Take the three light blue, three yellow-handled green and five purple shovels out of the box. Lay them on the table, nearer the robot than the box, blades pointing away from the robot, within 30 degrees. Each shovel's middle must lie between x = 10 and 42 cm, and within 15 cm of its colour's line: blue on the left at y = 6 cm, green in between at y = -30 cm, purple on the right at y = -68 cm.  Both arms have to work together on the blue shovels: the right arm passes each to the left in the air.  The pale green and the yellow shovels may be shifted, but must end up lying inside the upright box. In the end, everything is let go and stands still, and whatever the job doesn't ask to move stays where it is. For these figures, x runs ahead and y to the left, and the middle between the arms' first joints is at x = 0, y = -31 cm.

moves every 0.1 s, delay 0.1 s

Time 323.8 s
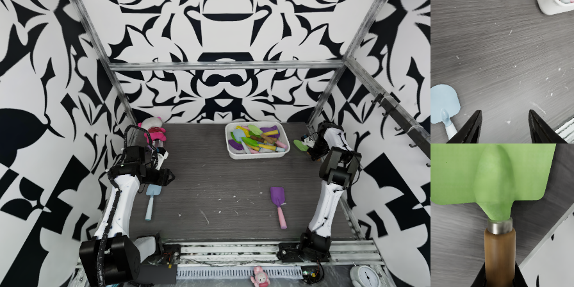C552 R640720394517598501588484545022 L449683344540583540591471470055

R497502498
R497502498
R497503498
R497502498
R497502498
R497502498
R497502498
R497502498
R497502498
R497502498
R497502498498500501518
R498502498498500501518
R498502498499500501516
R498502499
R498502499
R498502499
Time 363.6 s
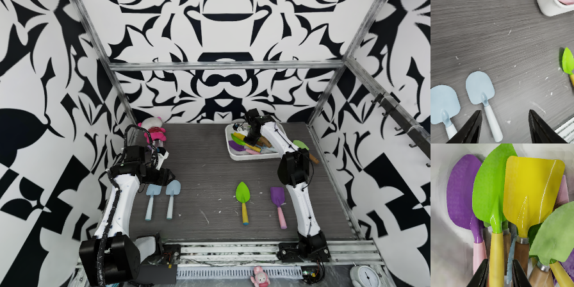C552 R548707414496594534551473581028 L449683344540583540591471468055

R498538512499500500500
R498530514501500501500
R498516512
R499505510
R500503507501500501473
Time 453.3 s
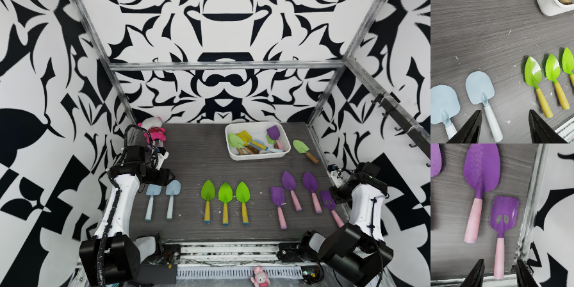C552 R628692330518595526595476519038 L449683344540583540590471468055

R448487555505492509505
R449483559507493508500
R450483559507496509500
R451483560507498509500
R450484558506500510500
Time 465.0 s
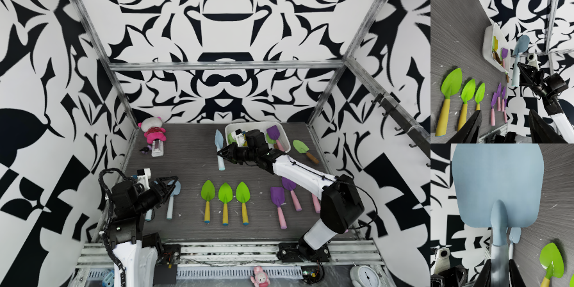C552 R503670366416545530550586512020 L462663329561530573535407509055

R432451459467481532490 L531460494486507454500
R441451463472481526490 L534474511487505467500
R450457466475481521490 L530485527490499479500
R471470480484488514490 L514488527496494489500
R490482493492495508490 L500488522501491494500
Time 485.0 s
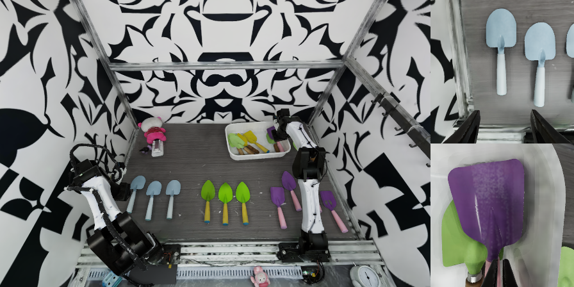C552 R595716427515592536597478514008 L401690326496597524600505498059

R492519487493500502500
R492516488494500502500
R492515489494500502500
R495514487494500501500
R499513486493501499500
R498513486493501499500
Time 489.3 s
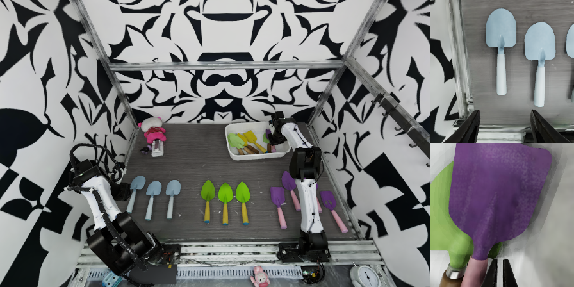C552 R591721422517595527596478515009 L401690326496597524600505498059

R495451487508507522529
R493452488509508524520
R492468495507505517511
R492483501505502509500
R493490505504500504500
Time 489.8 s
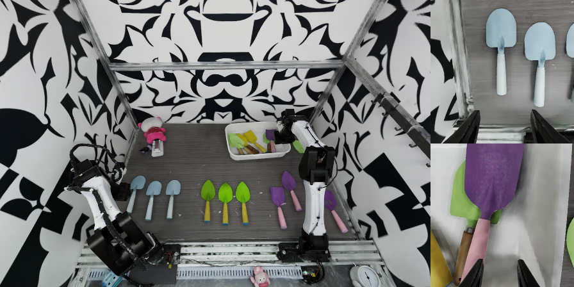C552 R591711415501596528600498506039 L401690326496597524600505498059

R496492503503500502500
R497492503503500502500
R497492503503500502500
R497491503503500502500
R498491503503500502500
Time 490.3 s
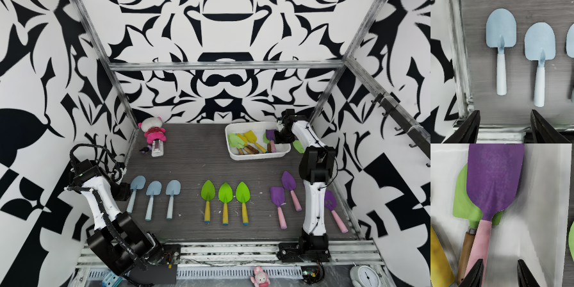C552 R591711416499596528600499505039 L401690326496597524600505498059

R498491503503500502500
R498491503503500502500
R497491503503499501500
R498491503503499501500
R498491503
R498491503
R498491503
R495490500500504508500
R492489498498509515500
R488488495495514520506
R488489493492517523506
R488500492490517522505
R488510492489516520500
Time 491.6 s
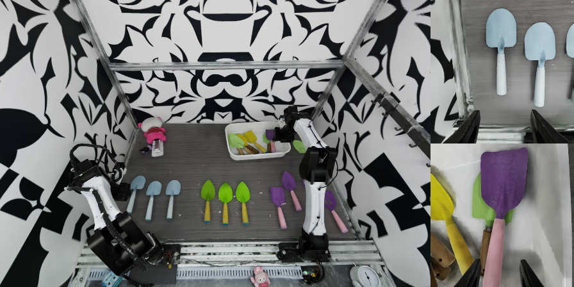C552 R587706415486595527598516493045 L401690326496597524600505498059

R483524495491510513500
R480532501495505508500
R483532504498501504500
R486530506
R489520507
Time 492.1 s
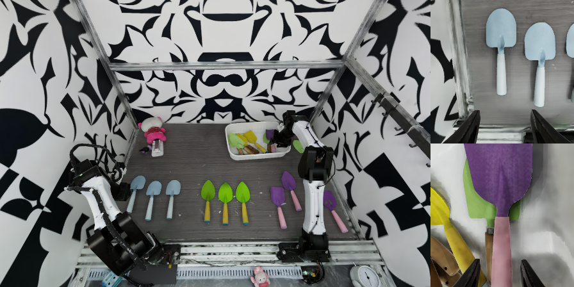C552 R583715414478595520594526480047 L401690326496597524600505498059

R493511506
R496505504501500502460
R496503502500500502460
R496504501500499502473
R496503501500499501478
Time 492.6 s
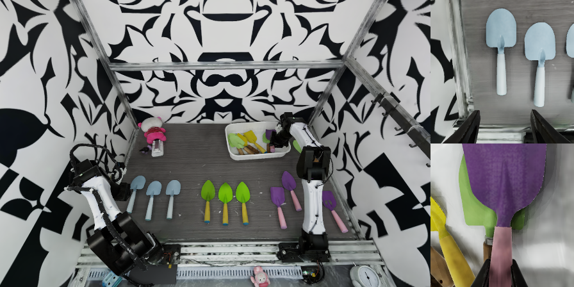C552 R582718415477595521594527480023 L401690326496597524600505498059

R496503501500499501478
R497503501500499501478
R500483500
R503462498501499501490
R505443488
R504433476
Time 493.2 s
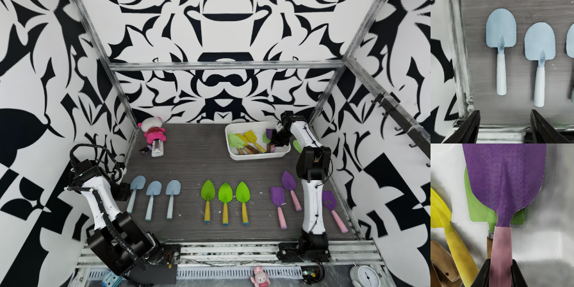C552 R582714415477595521594527480023 L401690326496597524600505498059

R504434469
R505432470503499501490
R504454485504499500490
R503480495503499499490
R502495500
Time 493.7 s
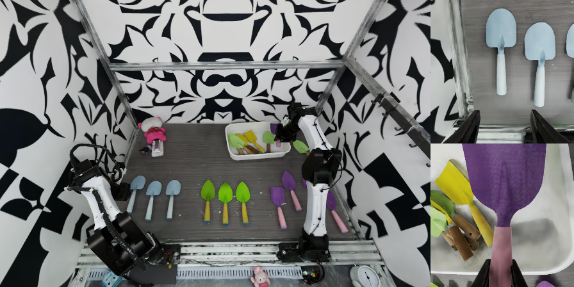C552 R583696407477595521594527479023 L401690326496597524600505498059

R502498501
R502497501
R502497501
R502497501
R502497501
R502497501
R502497501
R502497501
R502497501
R502497501
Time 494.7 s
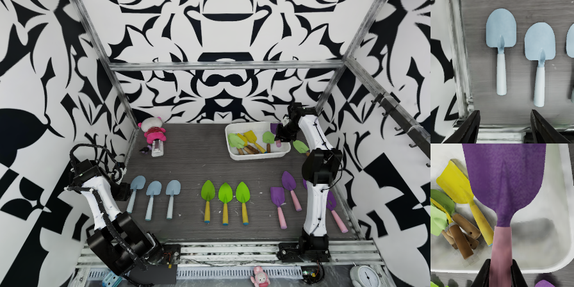C552 R583696407477595521594527480023 L401690326496597524600505498059

R501497501
R501497501
R503490487502496501490
R506483472503491502490
R510480451503486501490
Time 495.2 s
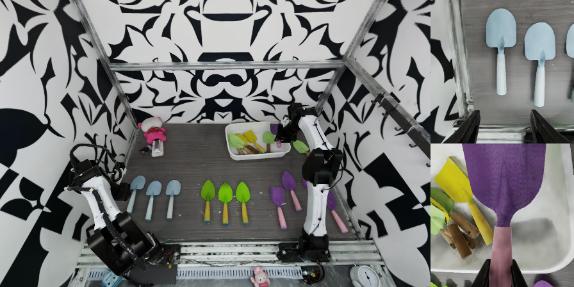C552 R583697407477595521595526481023 L401690326496597524600505498059

R510472442505482502490
R509473434507479503490
R508480429506477503490
R509492425505477504490
R511499425504478505490
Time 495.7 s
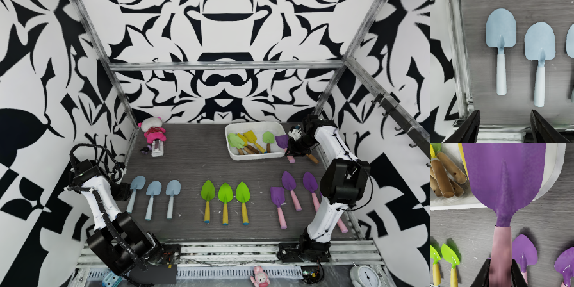C552 R591692377474596513597526501023 L401690326496597524600505498059

R512506425504480506490
R513509426505482507490
R513513427506487507490
R513515428507490508490
R512516428508497509490
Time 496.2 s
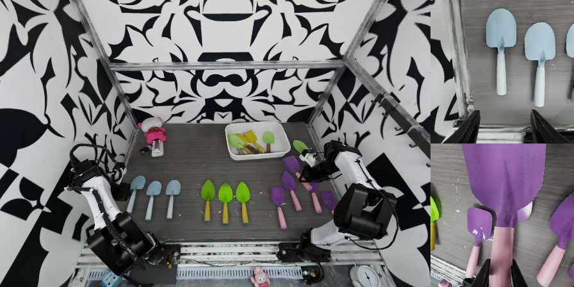C552 R600697344468594509594530516023 L401690326496597524600505498059

R510518427508502510490
R510520434510510508490
R509521442511515507490
R501527461509512507490
R496533478507507508490
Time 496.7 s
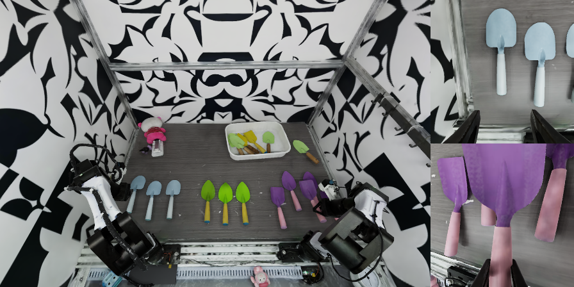C552 R610707315467591523594534500023 L401690326496597524600505498059

R490535495506500507490
R491534502505499506490
R494525506505499504490
R496516507505500503490
R498506506504500501490
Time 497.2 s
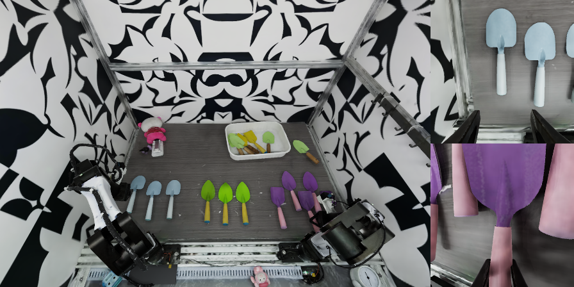C552 R609720310463590525592539498023 L401690326496597524600505498059

R497500504502500501490
R494498502501501503490
R492498501501501504490
R492498501501501504490
R492498501501501504490
R492498501501501504490
R491498501501501504490
R491498501501501504490
R491498501501501504490
R491498501501501504490
R491498501501501504490
R491498500501501504490
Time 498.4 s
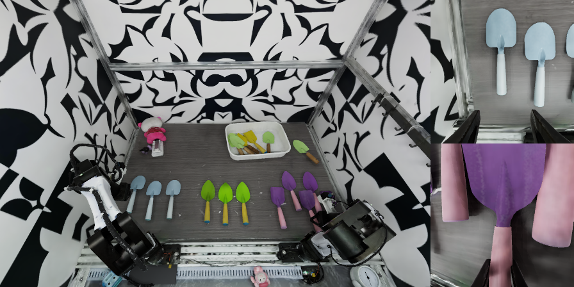C552 R611721311466590526593536499023 L401690326496597524600505498059

R492498500501501504490
R492498500500501504490
R493498500500501504490
R493498500500501504490
R494498500500501504490
R494499500500500503490
R494499500500500503490
R494499500500501503490
R494499500500501503490
R494499500500501503490
R494499500500500503490
R494499500500500503490
R495499499500500503490
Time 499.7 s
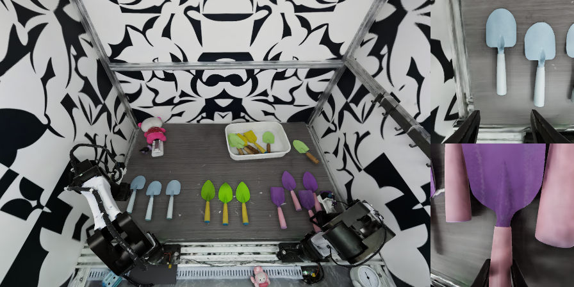C552 R610721311465590527593537498023 L401690326496597524600505498059

R495499499
R495499500
R495499500
R496499500
R496499500
R496499500
R495499500
R496499500
R496499500
R497499500
R497499500
R497500500
R497500500
R497500500
R497500500
R497500500
R497500500500500502518
R498500499500500501518
R498500499500500501516
R499501498
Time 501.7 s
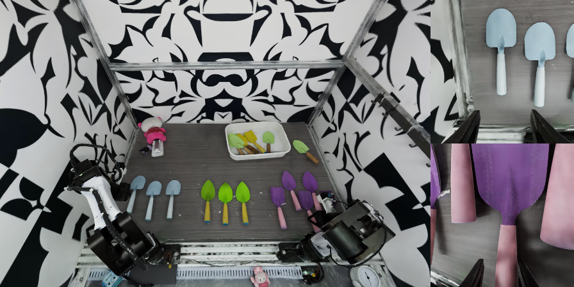C552 R609720311463589528592539499039 L401690326496597524600505498059

R499501498
R500501498
R506485494499500498500
R512469490498499496500
R515450489498498493500
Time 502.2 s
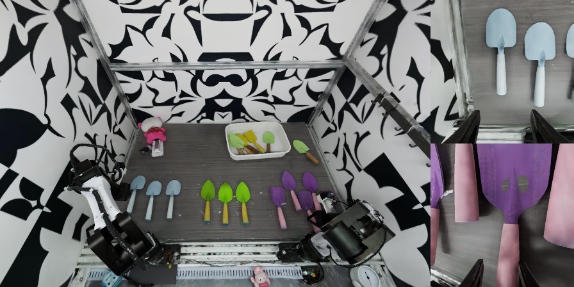C552 R609719311462588528592540498039 L401690326496597524600505498059

R513441487496496491500
R508451507491483492500
R506464527486472494500
R514483554488468490500
R526496568492473485500
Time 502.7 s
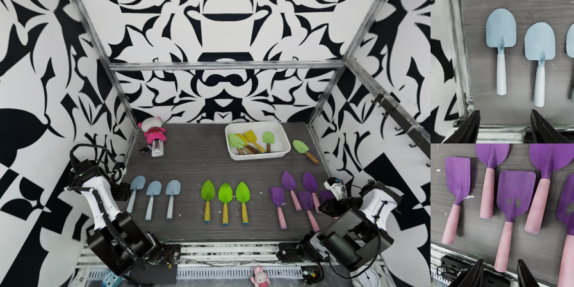C552 R614698319467592520594529518039 L401690326496597524600505498059

R533501574497481481500
R538499580501485478500
R540500583502490478500
R539500583503493478500
R537500581503496480500
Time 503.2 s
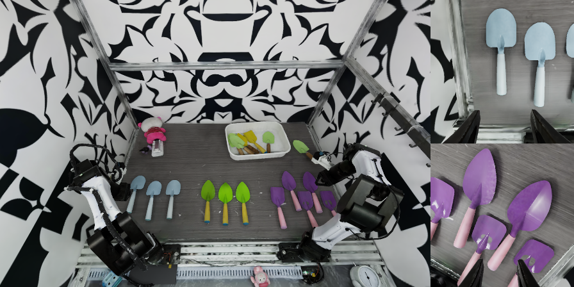C552 R620698346476597508588519543039 L401690326496597524600505498059

R535500578502498480500
R535500577502500481505
R534501575502501482505
R532509568502502483500
R530516562502503484500
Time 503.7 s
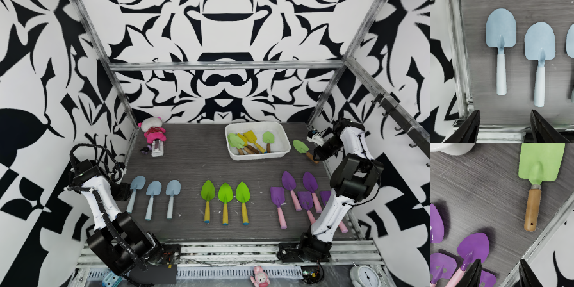C552 R630698384495599514586498550044 L401690326496597524600505498059

R524533539500503488500
R519546523499503491500
R516532509500503494500
R515512509503502495500
R515500511504502495500
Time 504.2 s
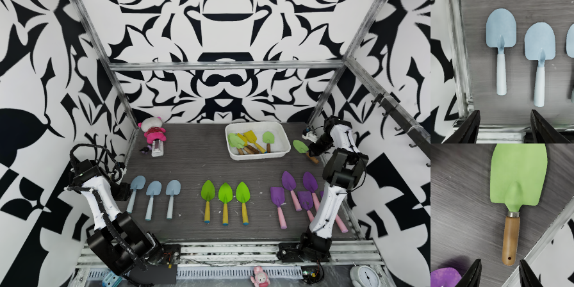C552 R633709395501599512586493550044 L401690326496597524600505498059

R513498510504501495500
R512498509504501495500
R512499509503501495500
R512499508503501495500
R512499508503501495500
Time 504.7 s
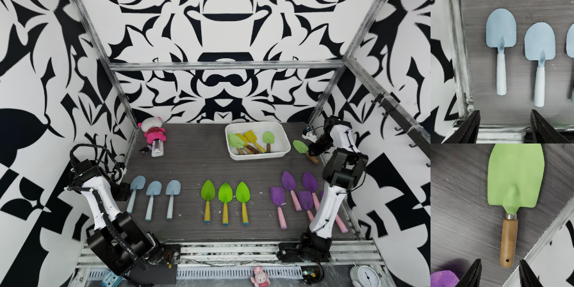C552 R633709396501599513586492550044 L401690326496597524600505498059

R512499508503501495500
R512499508503501495500
R512499508503501495500
R512499508503501495500
R511499507502501495500
R510499505502501496500
R507501503
R505503501
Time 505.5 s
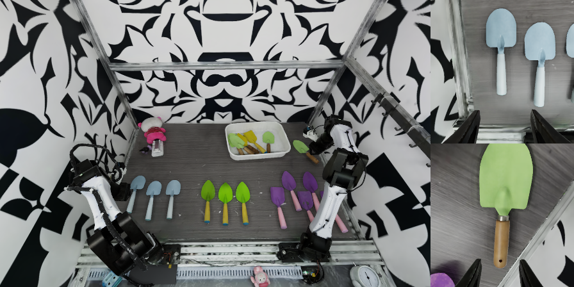C552 R635708398504599516586488549044 L401690326496597524600505498059

R505503499
R504503499
R504503498
R504503498
R504503498
R504503498
R504503498
R504503498
R504503498
R502514501495505497500
R501524503492509495500
R502538503493508495500
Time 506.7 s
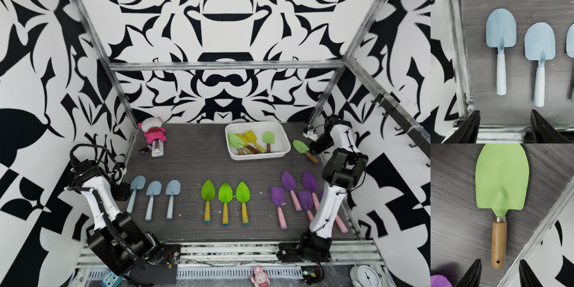C552 R636709399506598516587487547044 L401690326496597524600505498059

R501547500494506497500
R502542499496503498500
R505536502
R504523503
R501514501
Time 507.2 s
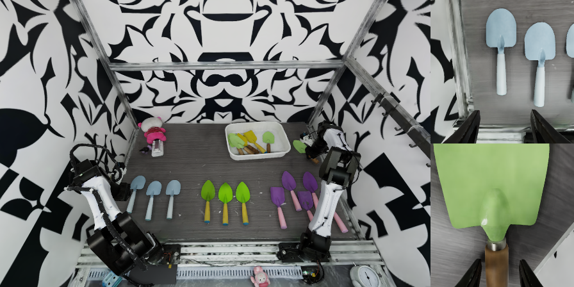C552 R637723399509599510589487544044 L401690326496597524600505498059

R500510499499501500460
R500510499499501500460
R499510498499501500478
R498510497498501500478
R498510497498501500478
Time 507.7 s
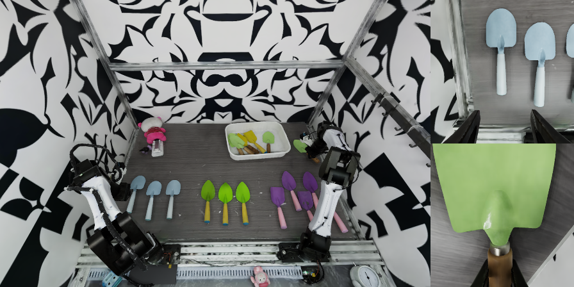C552 R638724400510599511589486544023 L401690326496597524600505498059

R496491497
R495471498499501500490
R496447498501501499490
R496429496503501498490
R493432489
R491435483
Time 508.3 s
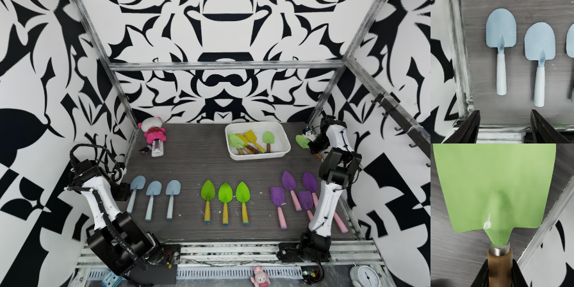C552 R638713401511599512589485543023 L401690326496597524600505498059

R491461486499500501490
R492485490498499503490
R494497494498499503490
R495498496
R495498498
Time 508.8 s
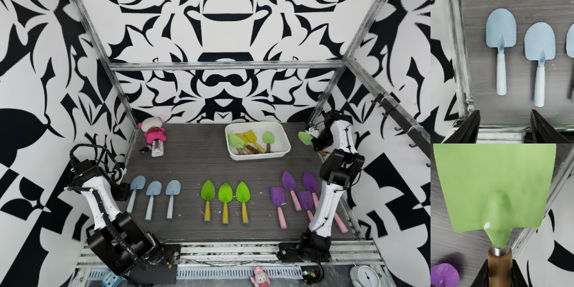C552 R637703398510599511589486543023 L401690326496597524600505498059

R495497499
R495497499
R495497499
R495497499
R496497499
R496497499
R495497500
R495497500
R495497500
R496497500
R481486506505502502490
R466475513509505502490
R448463523514509504490
R435448532519512505490
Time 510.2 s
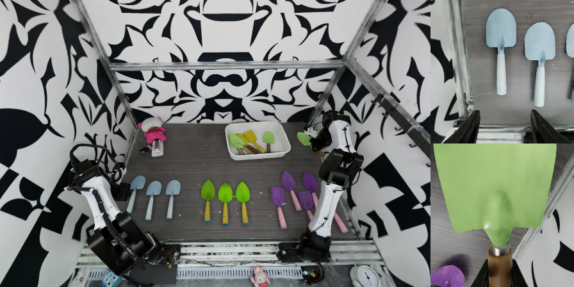C552 R633704398509599510591487540023 L401690326496597524600505498059

R426452536520515508490
R424461537518518510490
R428490531512518508490
R432517527507517506490
R447543520502513503490
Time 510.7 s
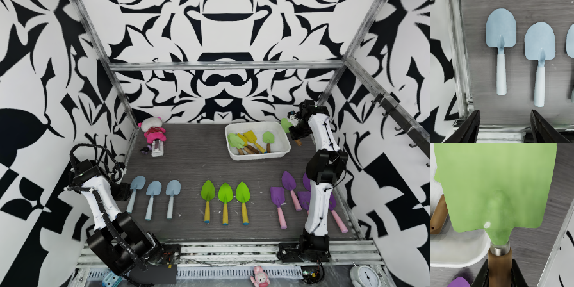C552 R604694410505596526596488526023 L401690326496597524600505498059

R462558518501510500490
R481555514502508499490
R494542514505507498490
R501530515507506498490
R502527515507504499490
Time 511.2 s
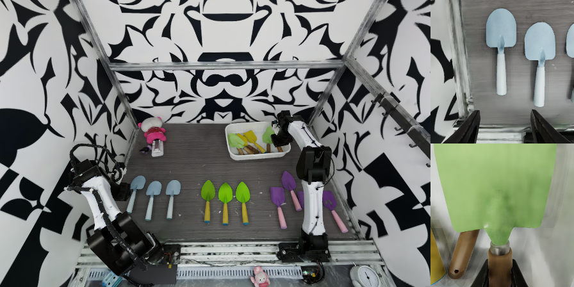C552 R589714412505598521598491519023 L401690326496597524600505498059

R502522512506502499490
R502520509504502499490
R501513508503501499514
R501508507503501499513
R501504505503501499512
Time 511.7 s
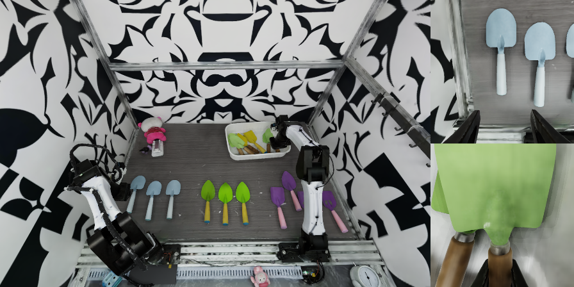C552 R589721414506597525598490517029 L401690326496597524600505498059

R501504502
R501504500
R501502501
R500474500503501499500
R500447498505501499500
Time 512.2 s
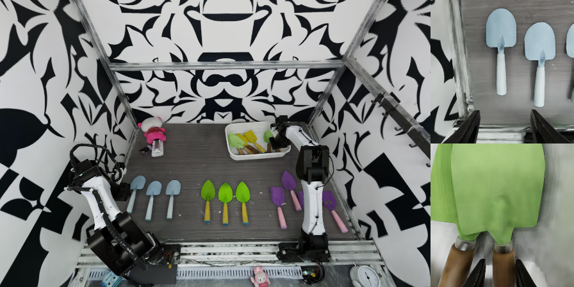C552 R589722415506596526598490517035 L401690326496597524600505498059

R500429496507504500500
R500412496510507500500
R489406492512508502505
R478410485512509503505
R462424476510507504509
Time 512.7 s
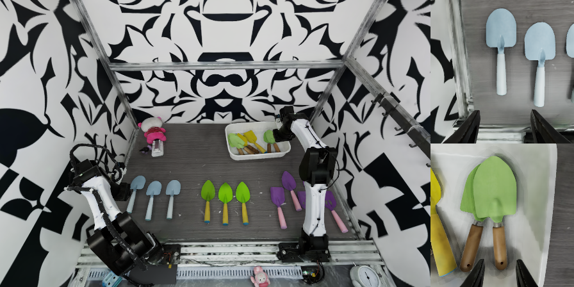C552 R589701414506594533599490511038 L401690326496597524600505498059

R451434471508506505507
R451437473509505505510
R456440475509505506506
R467446480509505505507
R474449484509505505500
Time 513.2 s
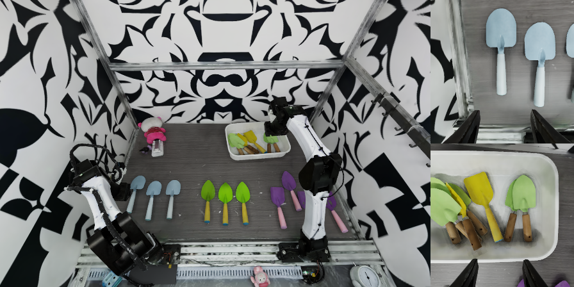C552 R569679405500591542600496508052 L401690326496597524600505498059

R486471491505504504500
R494492497501503503500
hold
hold
hold
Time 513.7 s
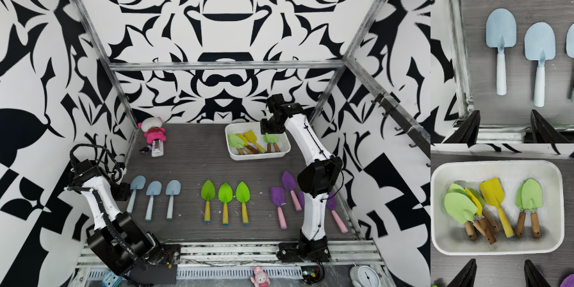C552 R564672403498590544600499506055 L401690326496597524600505498059

hold
hold
hold
hold
hold
